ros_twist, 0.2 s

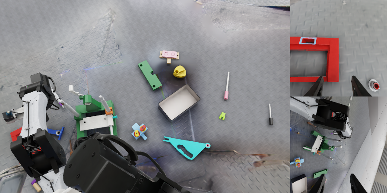R 243 39 453, 57 47 -68, 62 30 73, 42. L 502 348 55, -11 73 -68, 97 22 7, 49. Camera 165 -64 875, 34 -10 -93, -29 -96 0

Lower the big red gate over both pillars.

right_twist: {linear: {x: 0.000, y: 0.000, z: 0.000}, angular: {x: 0.00, y: 0.00, z: 0.00}}
right_gripper: {position: 0.043}
left_twist: {linear: {x: 0.002, y: 0.027, z: -0.025}, angular: {x: -0.02, y: -0.05, z: -0.03}}
left_gripper: {position: 0.049}
